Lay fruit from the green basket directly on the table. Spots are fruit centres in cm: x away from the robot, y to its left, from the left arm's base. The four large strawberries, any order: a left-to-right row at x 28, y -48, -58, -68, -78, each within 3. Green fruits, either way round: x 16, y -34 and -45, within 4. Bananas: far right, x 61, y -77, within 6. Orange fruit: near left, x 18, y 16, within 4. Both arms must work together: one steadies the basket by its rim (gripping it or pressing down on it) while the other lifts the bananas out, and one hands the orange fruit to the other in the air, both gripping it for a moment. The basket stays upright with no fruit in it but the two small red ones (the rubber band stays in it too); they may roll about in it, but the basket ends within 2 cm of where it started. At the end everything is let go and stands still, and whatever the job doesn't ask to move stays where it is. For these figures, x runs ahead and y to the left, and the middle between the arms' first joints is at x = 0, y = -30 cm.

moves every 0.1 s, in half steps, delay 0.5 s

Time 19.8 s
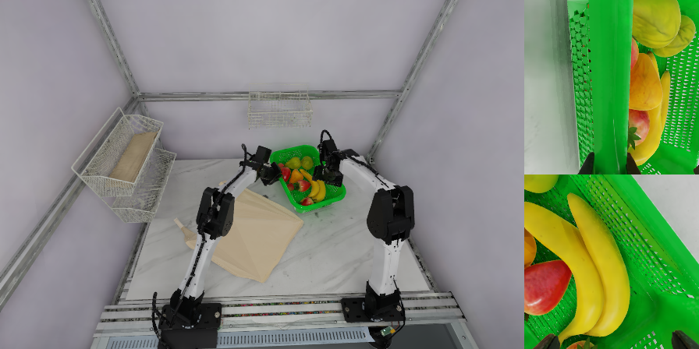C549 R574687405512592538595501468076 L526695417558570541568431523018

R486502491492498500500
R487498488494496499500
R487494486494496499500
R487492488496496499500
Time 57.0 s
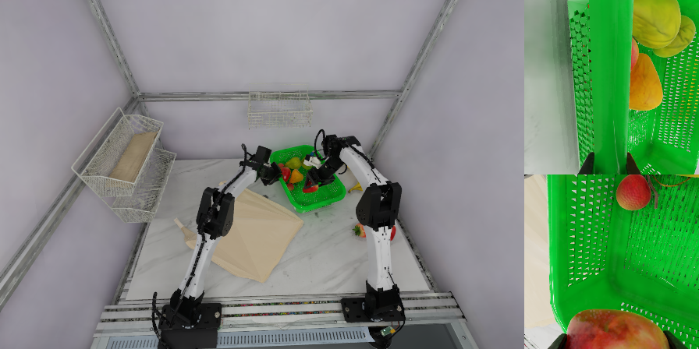C549 R555683393456590494580542542061 L526695417558571541568431523018

R510434441542498508500
R508416449558496513500
R506436458562496514500
R502466461556496513500
R502488461551496512500
R502490461551496512500
R500498469558494513500
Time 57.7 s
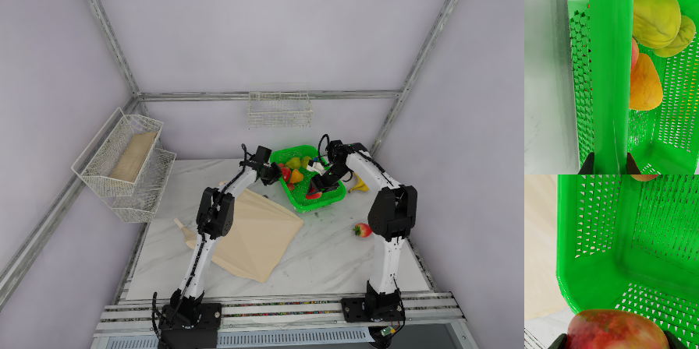C549 R557680382455589499580541544061 L526695417558571541568431523018

R499506474562494514500
R494526491560494514500
R491536508560494512500
R491540524560496512500
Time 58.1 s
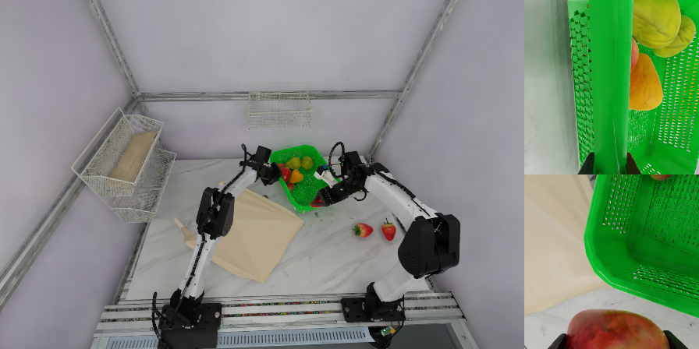C549 R560676369450585518577534554061 L526695417558571541568431523018

R490540529560496514500
R490534531562496514500
R490526533564496515500
R491518537562496514500
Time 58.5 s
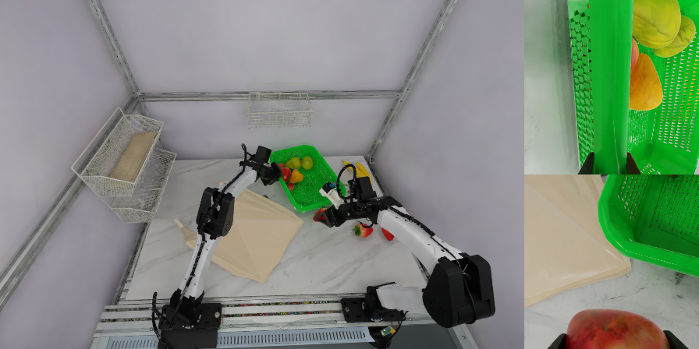C549 R562685357445576535574524563061 L526695417558571541568431523018

R490508541558498513500
R491496543551498510500
R491486543545498509500
R491478543538498508500
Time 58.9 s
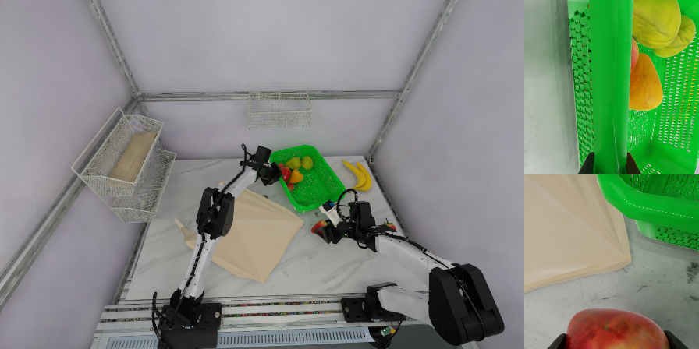C549 R562701353441567546572516568061 L526695417558571541568431523018

R492480538532500508500
R494484530528500506500
R495484526524500505500
R497488523521502504500
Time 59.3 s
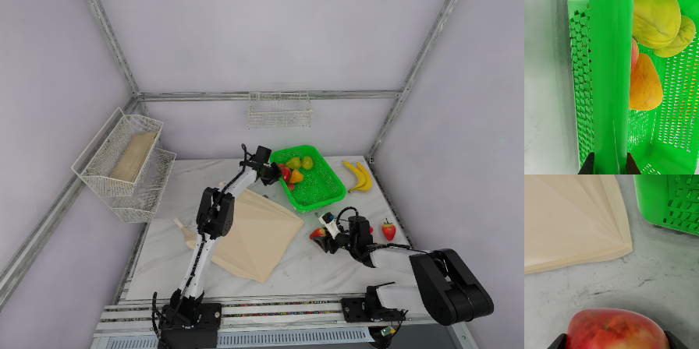C549 R562709352439559553571510570061 L526695417558571541568431523018

R498494519517502503500
R499500516515502501500
R500502512510502500500
R502502510506504499523
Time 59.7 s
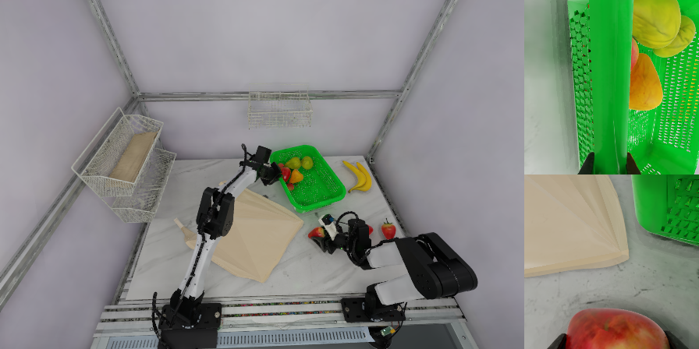C549 R561711355437552557570506572061 L526695417558571541568431523018

R504504507504504499523
R504502507504504499514
R504498509506504499500
R502492512508504500500
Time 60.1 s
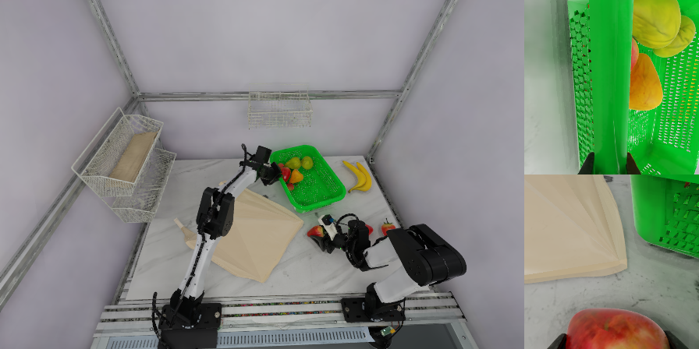C549 R560711356435548560569503573061 L526695417558571541568431523018

R503490514508504500500
R502492512506504499500
R504494509504504499500
R504496507
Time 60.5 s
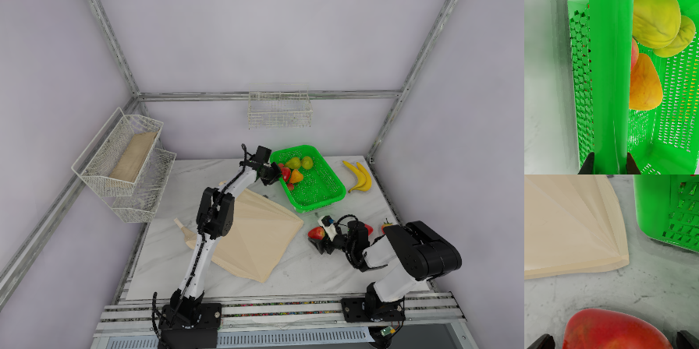C549 R560713355436549558569504573083 L526695417558571541568431523018

R501496506
R501498504
hold
hold
